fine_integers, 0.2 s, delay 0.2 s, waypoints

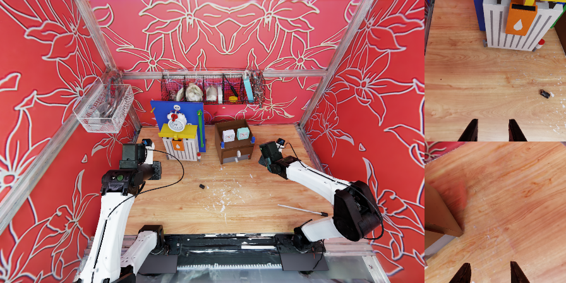R 358 -226 139, 69 -21 -70, -44 -88 -17, 39. L 230 301 270, 65 0 -76, 0 -100 1, 29. Camera -153 63 862, 66 0 -75, -1 -100 -1
35818,-22577,13929,27766,-7530,12107,3932,22972,30125,26960,29437,35,10797,2899

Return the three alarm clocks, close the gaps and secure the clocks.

30722,-30043,11527,26247,-11793,9760,4006,23023,30128,26877,29471,66,10678,2950
